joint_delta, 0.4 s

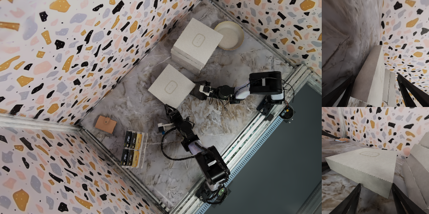R joints 36 124 36 79 13 -8, 399 -60 54, 91 38 -15, 41 -89 19, 66. L joints -24 115 38 61 -7 -98, 437 123 59, 91 -29 -29, 31 1 95, 92. Camera 367 282 1164, 10 -13 -99, -79 -62 0

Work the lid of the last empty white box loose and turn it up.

R498502521435509545499 L502500500500499500499
